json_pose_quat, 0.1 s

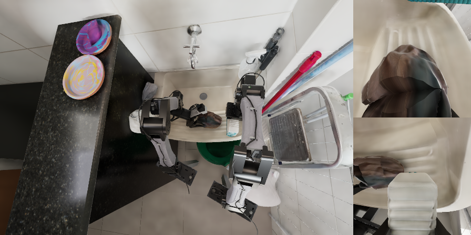R 350 1 75, -18 15 -97, 31 -93 -20, 38. L 293 136 -24, 17 -80 -57, -85 -41 33, 57. Camera 151 -10 876, 10 31 -95, 45 -86 -23
{"right": {"position": [0.350, 0.001, 0.075], "rotation": [0.088, -0.979, -0.166, 0.077], "gripper": 0.038}, "left": {"position": [0.293, 0.136, -0.024], "rotation": [0.360, 0.789, -0.404, 0.292], "gripper": 0.057}}

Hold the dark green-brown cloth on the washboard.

{"right": {"position": [0.363, -0.030, 0.111], "rotation": [0.149, -0.968, -0.200, -0.001], "gripper": 0.000}, "left": {"position": [0.345, 0.176, 0.004], "rotation": [0.284, 0.841, -0.339, 0.311], "gripper": 0.016}}
